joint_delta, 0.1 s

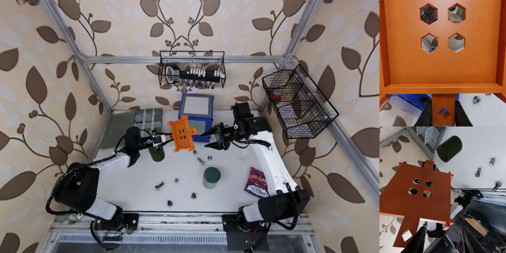R joints 11 83 93 -74 -54 67, 260 -114 320, 8 85 -52, -63 -36 -69, 45. L joints -19 88 44 35 51 42, 343 49 226, 33 -94 -9, -79 -23 -57, 26. Camera -127 -61 895, 63 2 -78, 1 -100 -2

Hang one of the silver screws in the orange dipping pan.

R522524457497605347499 L504417479309412484474
